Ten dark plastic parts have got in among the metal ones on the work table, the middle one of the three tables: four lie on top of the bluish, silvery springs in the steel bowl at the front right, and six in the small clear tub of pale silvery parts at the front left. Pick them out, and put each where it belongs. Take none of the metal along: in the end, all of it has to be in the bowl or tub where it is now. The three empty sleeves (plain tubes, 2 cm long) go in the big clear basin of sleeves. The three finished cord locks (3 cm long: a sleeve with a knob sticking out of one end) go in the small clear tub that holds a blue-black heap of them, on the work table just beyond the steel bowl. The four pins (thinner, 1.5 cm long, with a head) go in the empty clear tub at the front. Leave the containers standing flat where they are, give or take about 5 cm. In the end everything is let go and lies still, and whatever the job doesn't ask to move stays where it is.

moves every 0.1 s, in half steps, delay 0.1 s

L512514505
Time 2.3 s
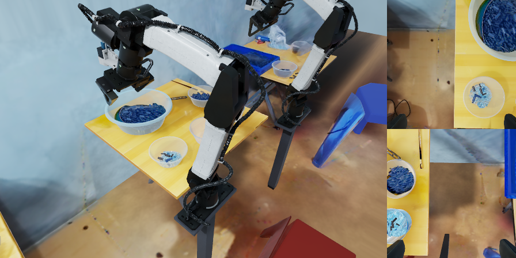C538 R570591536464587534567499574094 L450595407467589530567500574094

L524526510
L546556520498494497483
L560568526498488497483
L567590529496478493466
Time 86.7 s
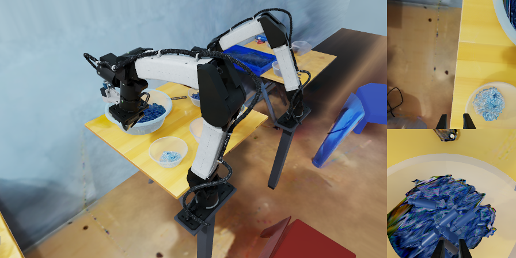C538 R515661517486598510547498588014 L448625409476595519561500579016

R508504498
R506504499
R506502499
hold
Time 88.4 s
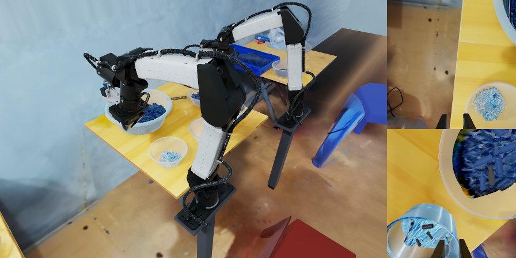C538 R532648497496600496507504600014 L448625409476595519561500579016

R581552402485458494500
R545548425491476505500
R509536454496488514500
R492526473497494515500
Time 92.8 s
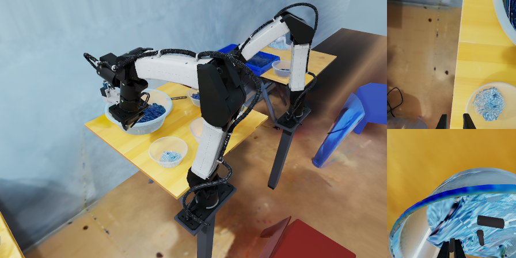C538 R548664479507599487486514598005 L448625409476595519561500579016

R505506504
R500496504501500502496
R496486505502500508496
R496466505502500508496
R494448506503500510496
R496430505502500508496
R493414504502500508496
R490420506503500510496
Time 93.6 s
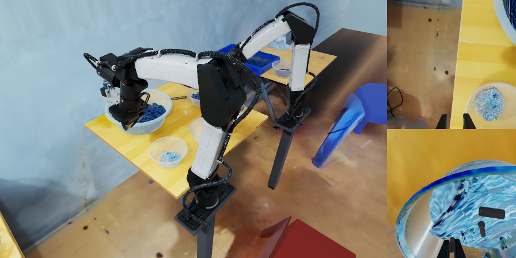C538 R549661479508599487486514598005 L448625409476595519561500579016

R494434506502500508496
R500452504501500506496
R497462504502500508496
R491464505503500510496
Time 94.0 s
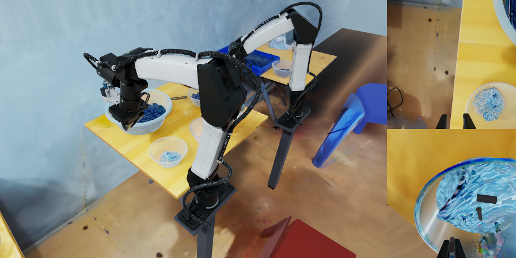C538 R549656479509599487486515598005 L448625409476595519561500579016

R490464506502500512496
R487464505502500512496
R487464505502500512496
R487470505501500511496
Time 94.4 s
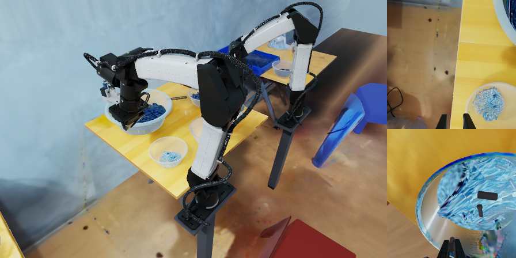C538 R549655479509599487486515598005 L448625409476595519561500579016

R493482504501500506496
R498496505
R500502504
hold
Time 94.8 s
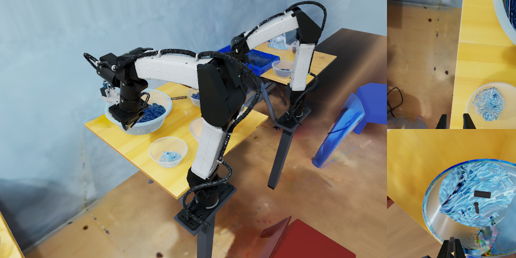C538 R548651479504599487485514598005 L448625409476595519561500579016

hold
hold
R489490492
R479478482
R451466457503490505496
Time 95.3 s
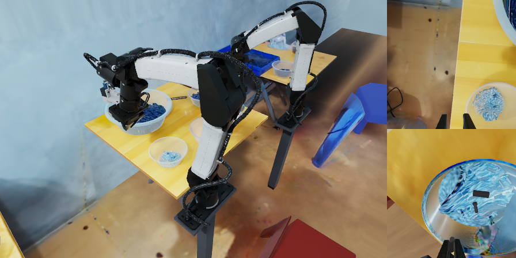C538 R547650480503599487486513598005 L448625409476595519561500579016

R432468432506482506496
R413490406509468509496
R401510397514460513496
R398544399517456518496
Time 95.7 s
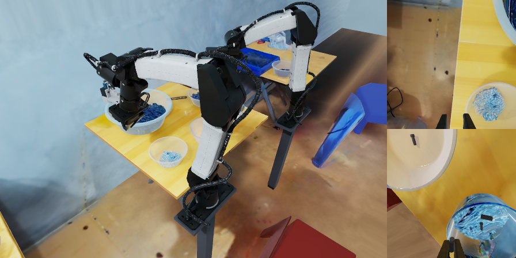C538 R534643469497599489472510595005 L448625409476595519561500579016

R392568405519452522496
R402594424516462521496
R409606439512472518496
R429598459509484516496
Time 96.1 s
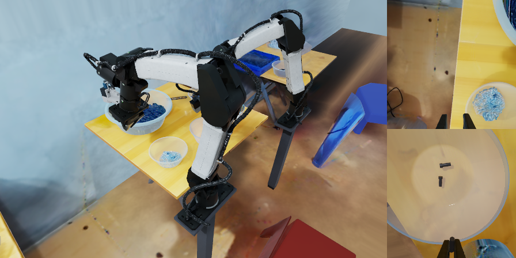C538 R522652455494600495452501587005 L448625409476595519561500579016

R445584471506492515496
R459564480503494514496
R471556482501496511496
R486552487503496505496
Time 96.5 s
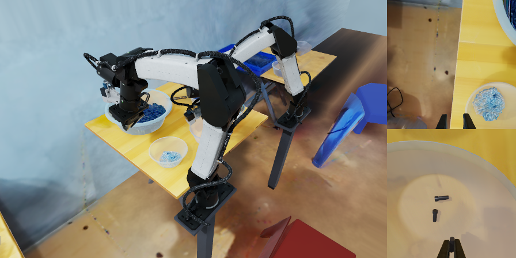C538 R515661452489599496449497586005 L448625409476595519561500579016

R497548490
R502542492503496498514
R504540491503496498510
R504540491503496498507
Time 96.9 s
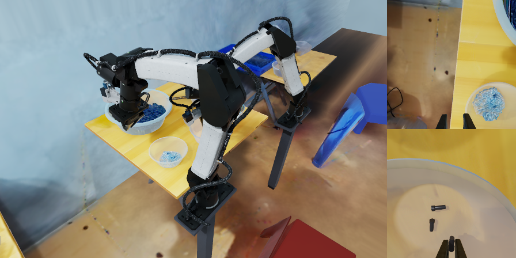C538 R513663452487599496449496586011 L448625409476595519561500579016

R504540491
R505534493
R503520496
R499504498
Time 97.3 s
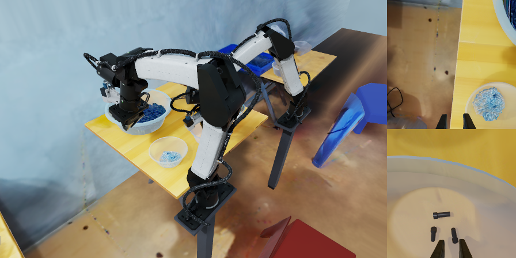C538 R514667451488599497447496585015 L448625409476595519561500579016

hold
hold
hold
hold
